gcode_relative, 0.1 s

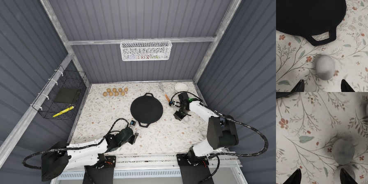R 295 -271 72, 17 4 -98, 68 -73 9, 57. L 170 78 75, 54 -49 -68, -57 -81 13, 54. Camera -132 45 890, 64 0 -77, -2 -100 -2

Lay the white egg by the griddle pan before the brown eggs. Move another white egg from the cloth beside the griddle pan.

T1 G91 G1 X2.3 Y-6.5 Z-0.8 A-0.1 B0.2 C1.2 S57.4
T2 G91 G1 X-3.7 Y-1.7 Z-0.5 A-0.2 B-0.1 C-0.2 S54.4
